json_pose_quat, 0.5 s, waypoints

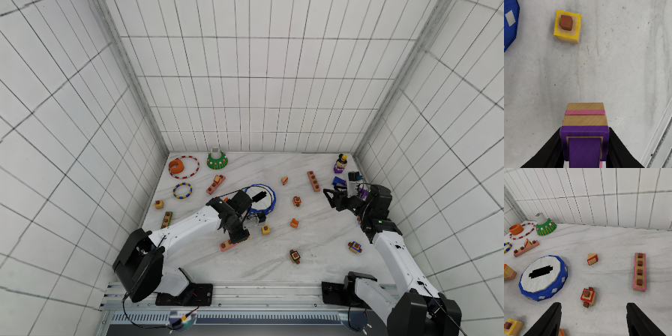R 330 -256 223, 82 46 -34, 41 -88 -23, 56. L 192 93 109, 6 -28 -96, -94 -33 3, 31. Camera -129 61 893, 65 0 -76, 0 -100 0
{"right": {"position": [0.330, -0.256, 0.223], "rotation": [0.213, -0.811, -0.112, -0.533], "gripper": 0.056}, "left": {"position": [0.192, 0.093, 0.109], "rotation": [0.098, 0.809, -0.570, 0.108], "gripper": 0.031}}

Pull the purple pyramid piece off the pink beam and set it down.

{"right": {"position": [0.286, -0.187, 0.267], "rotation": [0.348, -0.757, -0.240, -0.498]}, "left": {"position": [0.206, 0.066, 0.163], "rotation": [0.231, 0.811, -0.477, 0.249], "gripper": 0.000}}
